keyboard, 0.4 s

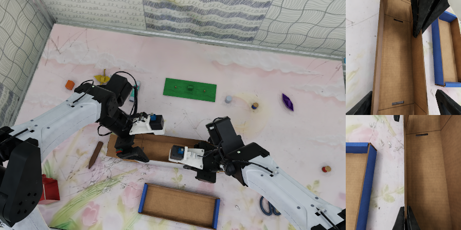R 50 727 114, -60 80 1, 13 9 99, 3. L -70 704 169, 60 73 -34, -12 -33 -93, 87. Camera 767, 1 94 35, 100 -1 0

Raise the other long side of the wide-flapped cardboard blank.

R> a1 x3 L> a1 f6 s2 i7 l1 x6
